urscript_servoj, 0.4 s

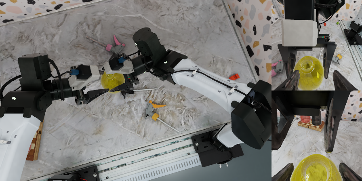R joints 30 106 71 -2 -59 -32, 320 50 182, -7 95 -31, 100 8 -1, 79. L joints -15 91 72 -40 59 52, 303 68 233, 2 -90 -43, -100 -4 5, 56. Camera 155 0 764, 17 -4 -98, -27 -96 0
servoj([0.5303, 1.8548, 1.2305, -0.0323, -1.0261, -0.5642]) # right
rq_move(35) # right
servoj([-0.2635, 1.5876, 1.2558, -0.7044, 1.0376, 0.9100]) # left
rq_move(99) # left

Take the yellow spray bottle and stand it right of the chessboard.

servoj([0.5302, 1.8556, 1.2306, -0.0369, -1.0275, -0.5653]) # right
rq_move(48) # right
servoj([-0.3232, 1.6088, 1.2175, -0.5068, 0.9596, 0.7826]) # left
rq_move(98) # left
